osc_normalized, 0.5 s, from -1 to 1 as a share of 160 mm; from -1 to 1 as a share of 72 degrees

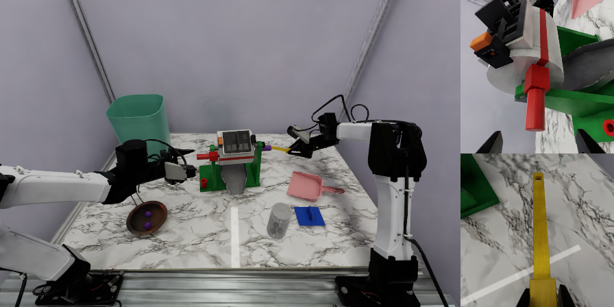R 521 -273 79, 35 68 -64, 91 -42 5, 20. L 319 130 193, 59 -78 -21, -42 -8 -90, 60. Camera -176 7 636, 77 -1 -64, 0 -100 1

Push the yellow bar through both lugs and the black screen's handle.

[-0.393, -0.023, 0.696, -0.020, -0.259, 0.241, 1.00, 0.000, 0.000, 0.000, 0.000, 0.000, 0.000, -0.27]
